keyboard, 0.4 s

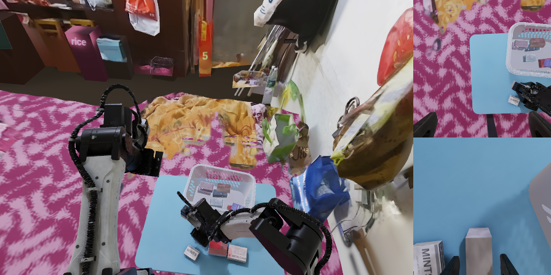R -2 880 315, -33 91 25, 57 -2 82, 41. L -170 531 376, 6 90 44, 99 -1 -12, 94. Camera 934, 2 73 68, 100 -3 0

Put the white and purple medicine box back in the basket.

R> r1
